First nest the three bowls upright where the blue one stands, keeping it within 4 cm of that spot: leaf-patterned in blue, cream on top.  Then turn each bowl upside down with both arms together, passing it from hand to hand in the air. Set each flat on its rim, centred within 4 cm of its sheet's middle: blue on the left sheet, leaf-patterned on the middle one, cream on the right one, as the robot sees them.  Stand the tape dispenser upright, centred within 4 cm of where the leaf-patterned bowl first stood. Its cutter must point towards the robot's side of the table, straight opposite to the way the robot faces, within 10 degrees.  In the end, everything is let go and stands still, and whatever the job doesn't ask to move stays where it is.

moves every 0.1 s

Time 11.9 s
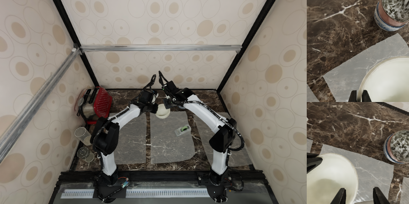C551 R526663382495583555594486530032 L505683387546573550585478453008

R496489493500494500500
R498490495500496501500
R498490496
R498490496
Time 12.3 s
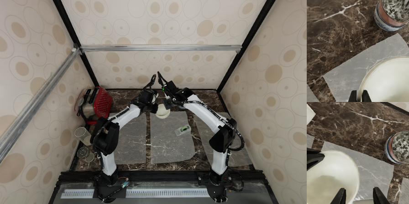C551 R526663381494584554593485534032 L505683387546573550585478453008

R498490498
R499491498
R499494499
hold
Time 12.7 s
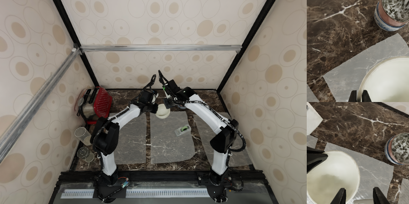C551 R526660380492583555593487534032 L505683387546573550585478453008

hold
R499502500
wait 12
R500515508
R500530516501501499500
R501541519
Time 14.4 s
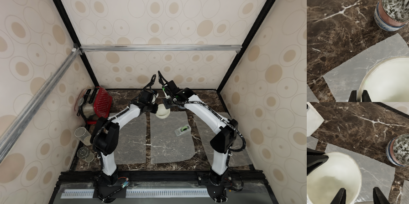C551 R525663381491583555593486535032 L505683387546573550585478453008

R501546518
R503542518
R503539517
R501529513
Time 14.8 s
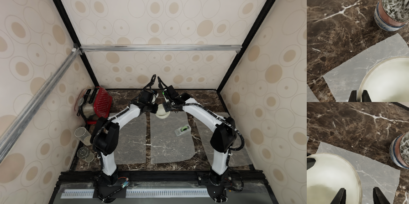C551 R526673384493583555593485535032 L505683387546573550585478453008

R500519510
R499512508
R501512505
R502513503
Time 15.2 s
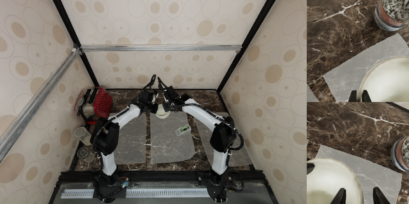C551 R525674386491582557593486534032 L505683387546573550585478453008

R503514503
R503513502
R503511501
R501506500499500500468
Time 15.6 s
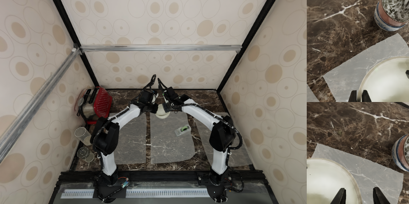C551 R526678386492583555593486534022 L505683387546573550585478453008

R500501500500500500468
R499498500500500501489
R502498501501502500492
R502498501501502500492
R502498501501502500492
R502498501 L499500500500499500524
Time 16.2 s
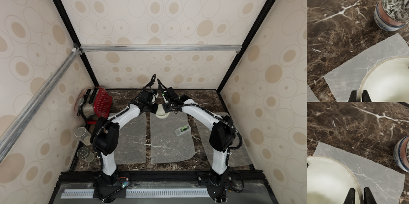C551 R525678386491583555592486536009 L505683388547573550585479452010

R502498501 L499500500500499500524
R501498501 L499501499499499501519
R499497501 L498503498
R499496501 L497504497
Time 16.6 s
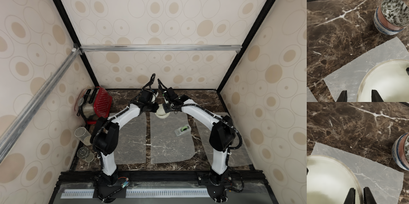C551 R526679386493583555593485534009 L505681389547572551585478453031

R498497501 L497506496
R498496500 L494498494
R498497500 L492488494
R498497501 L489471493
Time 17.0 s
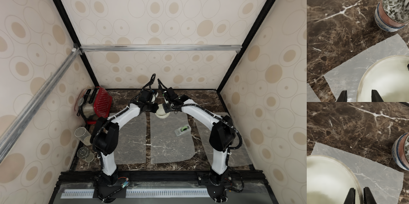C551 R526679386493583555593485534009 L504681387546574549586478453031

R498497501 L487455493
R509487507501504502492 L486454492
R520478513501510503492 L486461492
R540466525503520506492 L501487484500506503540
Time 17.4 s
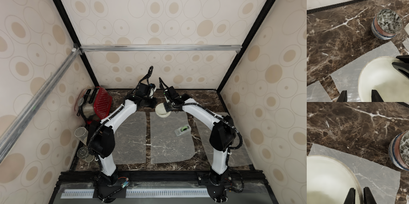C551 R529676388495583555594486530009 L502667387546572552586478454040

R555458535504528508492 L516508478499511505540
R566470540504534509492 L535523468500518507537
R572485540503537509492 L551531459501523508517
R570511536502535508492 L559537455503527509509
